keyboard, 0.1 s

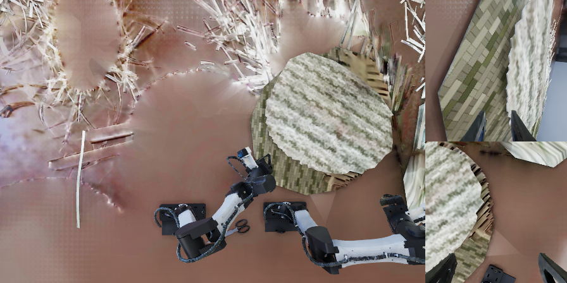R 720 837 -241, 41 89 20, 43 1 -90, 93. L 335 1058 -74, 53 59 61, 44 -81 39, 30. Camera 1143, 10 99 0, 99 -10 0

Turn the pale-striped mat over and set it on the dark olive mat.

L> f3 w1 x1
